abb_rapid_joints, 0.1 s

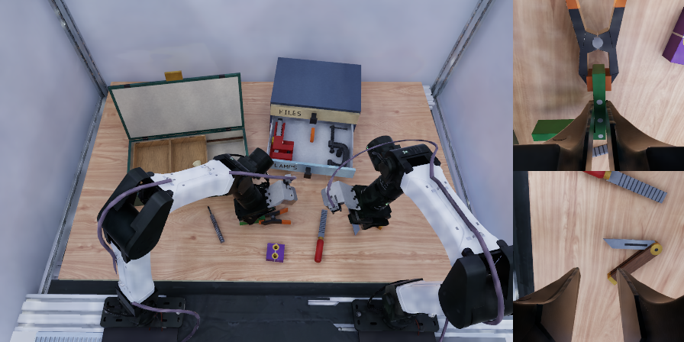R joints 14 76 64 -76 -22 -85, 198 -225 141, -7 37 -93, 99 16 -1, 36. L joints -43 106 70 -40 16 35, 241 44 40, -3 -36 -93, -98 -16 9, 10. Camera -176 13 974, 52 2 -85, 1 -100 -1
T_ROB_R: MoveAbsJ [13.8,75.9,63.6,-76.1,-22.4,-84.8], vmax, fine, tool0;
T_ROB_R: g_MoveTo 36.3;
T_ROB_L: MoveAbsJ [-43.5,105.8,70.0,-40.4,15.7,35.0], vmax, fine, tool0;
T_ROB_L: g_MoveTo 9.9;

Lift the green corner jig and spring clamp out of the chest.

T_ROB_R: g_MoveTo 36.2;
T_ROB_L: MoveAbsJ [-43.7,105.5,70.2,-40.9,16.5,35.7], vmax, fine, tool0;
T_ROB_L: g_MoveTo 0.0;
